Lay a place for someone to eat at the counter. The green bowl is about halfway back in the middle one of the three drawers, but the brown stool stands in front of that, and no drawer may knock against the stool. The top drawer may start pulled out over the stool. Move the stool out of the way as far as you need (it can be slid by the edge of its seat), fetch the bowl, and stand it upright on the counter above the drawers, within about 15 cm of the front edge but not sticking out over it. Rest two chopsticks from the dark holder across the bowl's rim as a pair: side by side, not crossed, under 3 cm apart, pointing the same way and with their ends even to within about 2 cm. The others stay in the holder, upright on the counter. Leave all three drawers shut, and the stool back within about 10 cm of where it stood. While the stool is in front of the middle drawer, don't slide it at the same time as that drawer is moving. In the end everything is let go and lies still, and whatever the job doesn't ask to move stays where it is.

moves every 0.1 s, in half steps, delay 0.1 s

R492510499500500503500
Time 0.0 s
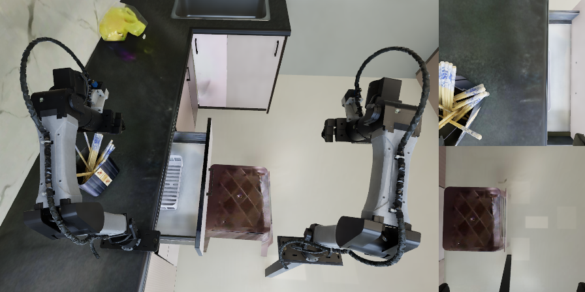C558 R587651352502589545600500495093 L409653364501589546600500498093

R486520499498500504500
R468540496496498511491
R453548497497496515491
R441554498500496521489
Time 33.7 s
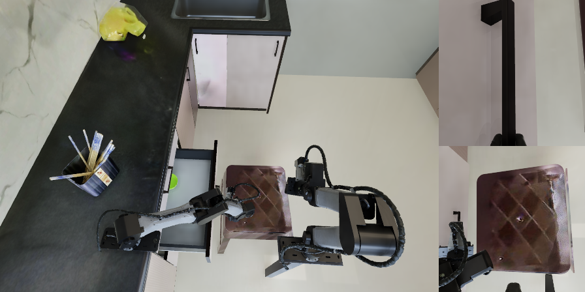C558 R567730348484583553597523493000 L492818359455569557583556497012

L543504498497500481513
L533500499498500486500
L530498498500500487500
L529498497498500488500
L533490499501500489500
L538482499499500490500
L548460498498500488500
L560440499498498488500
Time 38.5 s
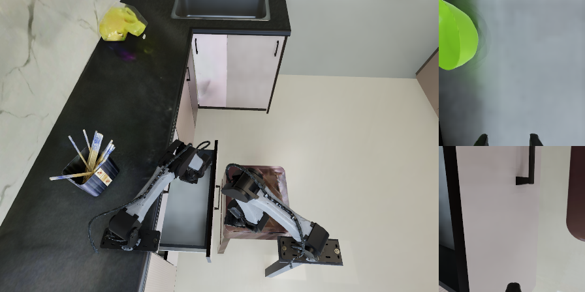C558 R502788328450583524585552495000 L442807390445580524582557497031

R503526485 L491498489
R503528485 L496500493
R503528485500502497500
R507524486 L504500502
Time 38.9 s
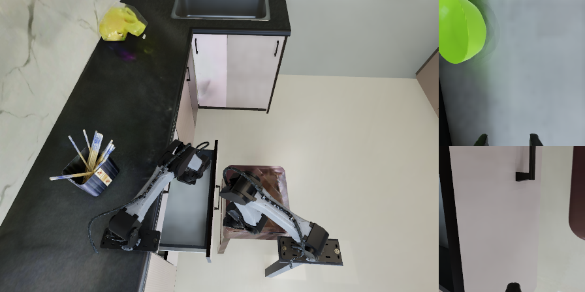C558 R501790327450583524585552494000 L440807389443579522580559496031

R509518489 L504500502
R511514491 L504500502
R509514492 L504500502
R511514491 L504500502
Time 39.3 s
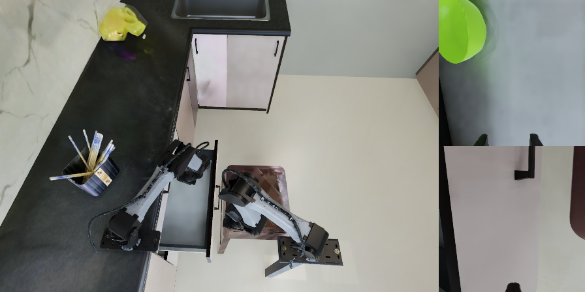C558 R501791327450583525585553494000 L440807389443579522580559496031

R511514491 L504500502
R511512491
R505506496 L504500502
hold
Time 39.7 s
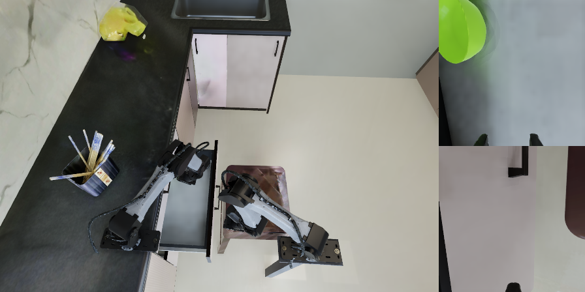C558 R502792326452584525586551494000 L440807389443579522580559496031

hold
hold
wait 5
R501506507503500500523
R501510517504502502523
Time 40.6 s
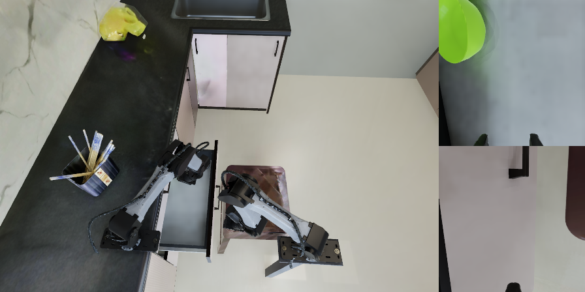C558 R502793326451584525585552494006 L440807389443579522581559496031

R502522540510506502516
R502530561514510501500
R502534577520512502500
R507534583523512499500
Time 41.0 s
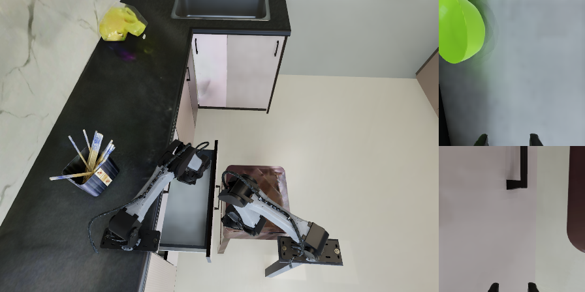C558 R501797331451582530584553493022 L440807389443579522581559496031

R509534582523512499500
R509534582523512499500
R507534580523510499500
R506534579521510498500
